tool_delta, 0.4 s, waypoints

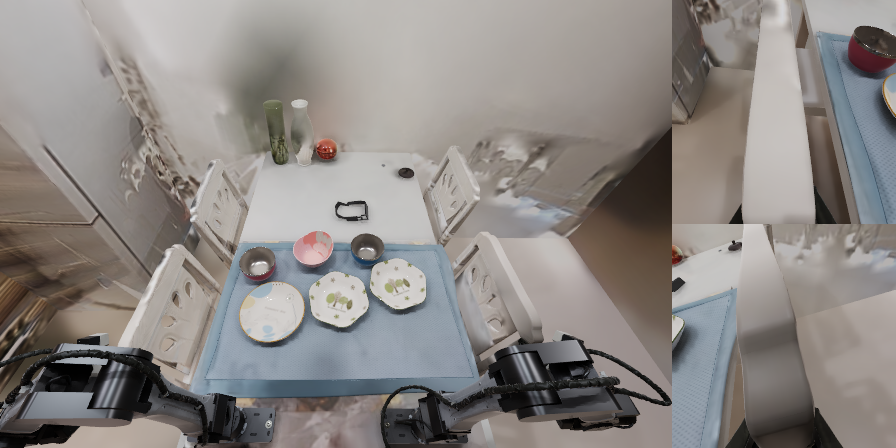R 511 765 282, 4 34 94, 96 25 -13, 32. L -495 742 248, 10 45 89, 99 -17 -3, 28. Camera 870, 1 73 68, 100 -1 0

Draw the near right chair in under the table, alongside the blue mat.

R512502486500500499559 L509498484498502499562
